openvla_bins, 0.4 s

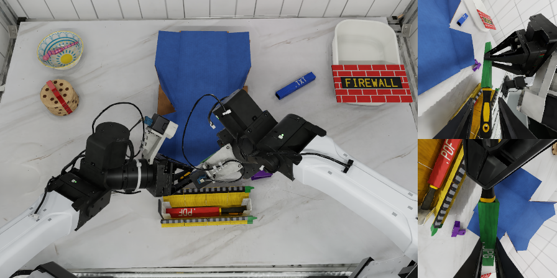R 45 21 756, -27 6 96, -52 -85 -10, 19. L -38 68 734, 89 2 45, 44 16 -88, 41. Camera 846, 0 -40 -91

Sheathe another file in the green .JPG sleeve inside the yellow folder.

127 129 127 127 127 128 0 104 129 119 125 126 126 116
